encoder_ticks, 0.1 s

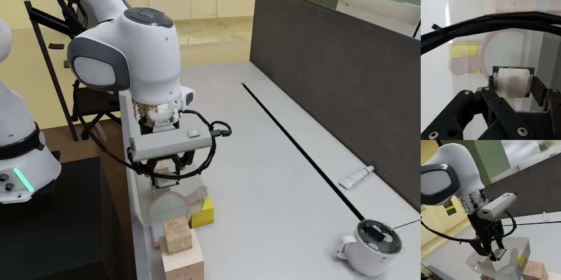R joints -6 -5 -26 -159 -1 152 -121, 328 -192 170, -1 1 -100, -100 1 1, 52. Camera 283 -641 607, 25 76 -60, 95 -31 1
1984,1988,1753,240,2034,3782,672,52

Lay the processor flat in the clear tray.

1991,2021,1749,238,2063,3815,635,13
